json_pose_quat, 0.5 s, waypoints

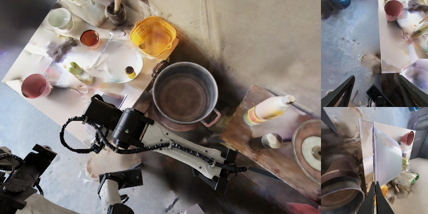R 254 153 273, 30 44 -85, 59 61 53, 3. L 152 426 279, 40 39 -83, 71 -70 1, 94. Camera 131 -33 826, 23 1 -97, -16 -99 -5
{"right": {"position": [0.254, 0.153, 0.273], "rotation": [0.063, 0.348, 0.896, 0.269], "gripper": 0.003}, "left": {"position": [0.152, 0.426, 0.279], "rotation": [0.110, -0.882, -0.369, -0.270], "gripper": 0.094}}

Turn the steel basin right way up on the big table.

{"right": {"position": [0.254, 0.148, 0.298], "rotation": [-0.006, 0.541, 0.788, 0.292], "gripper": 0.000}, "left": {"rotation": [0.110, -0.882, -0.369, -0.271]}}
